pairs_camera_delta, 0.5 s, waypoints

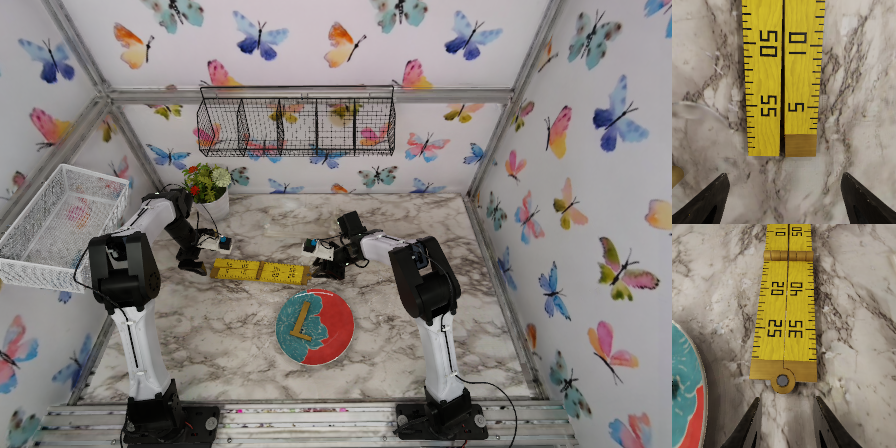R -60 137 980, -73 41 55, 6 -76 65, 37. L -387 110 984, 21 64 74, -6 76 -65, 87. Camera 884, 0 -63 -77

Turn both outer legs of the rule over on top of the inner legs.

R: position x=+0 y=+2 z=+1 rotation rx=-0.5 ry=-0.2 rz=-0.2 grip=+1 | L: position x=+1 y=+9 z=+16 rotation rx=+0.1 ry=+0.6 rz=+0.8 grip=-1
